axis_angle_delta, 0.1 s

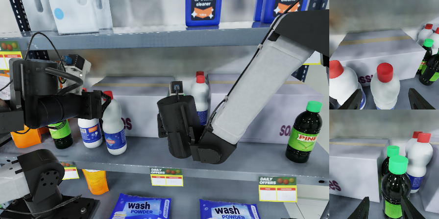R 254 40 150, 98 18 -10, 18 -98 0, 46. L 203 250 216, 96 -17 -23, -18 -98 -1, 67. Camera -250 -13 410, 89 15 -43, 14 -99 -4

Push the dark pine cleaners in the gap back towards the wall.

right position: -0.9 -0.6 -5.3; rotation: -0.06 0.58 -0.81 4.3; gripper: 3.9
left position: 0.0 0.0 0.0; gripper: 6.8
